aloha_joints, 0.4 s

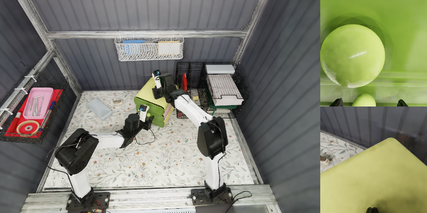R joints 24 115 105 -21 0 0, 533 -43 242, 76 37 -53, 44 -90 0, 0. L joints -38 107 52 35 -8 -2, 423 10 123, 83 -46 -33, -48 -88 1, 53. Camera -115 -48 877, 63 -2 -78, -3 -100 0
[-0.655, 1.869, 0.911, 0.616, -0.141, -0.039, 0.59, 0.418, 2.010, 1.828, -0.365, 0.005, -0.006, 0.00]

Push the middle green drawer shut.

[-0.631, 1.927, 0.979, 0.595, -0.106, -0.012, 0.59, 0.418, 2.020, 1.823, -0.395, 0.004, -0.012, 0.01]
